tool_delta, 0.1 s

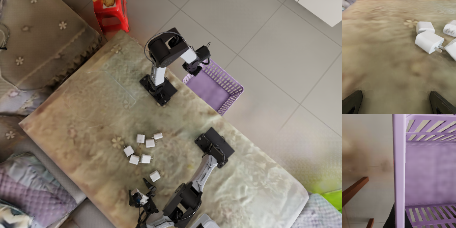R 134 1046 434, 15 98 12, 75 -3 -66, 3. L -175 975 -230, -57 41 71, 78 0 63, 92. Camera 987, 0 99 15, 100 0 0

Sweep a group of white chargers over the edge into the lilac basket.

R506514494493502501497 L509539521499501499500
